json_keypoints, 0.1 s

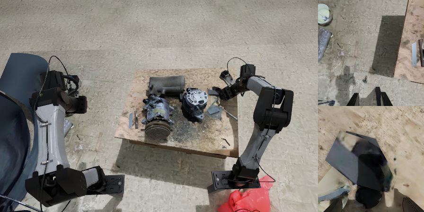R 467 -358 46, 40 21 -89, 51 -86 2, 73. L 279 364 248, 45 0 -89, -1 -100 0, 26. Camera -122 48 901, 51 -2 -86, -4 -100 0
{"right": {"points": [419.7, -383.4, 153.0, 443.5, -318.0, 44.7, 491.1, -397.9, 46.8]}, "left": {"points": [225.3, 363.8, 355.8, 278.8, 340.5, 248.4, 279.1, 386.5, 248.5]}}

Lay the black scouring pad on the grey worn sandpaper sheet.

{"right": {"points": [420.5, -383.9, 142.9, 442.5, -318.5, 34.4, 490.3, -397.4, 35.8]}, "left": {"points": [225.3, 363.6, 356.0, 278.9, 340.3, 248.7, 279.2, 386.4, 248.7]}}
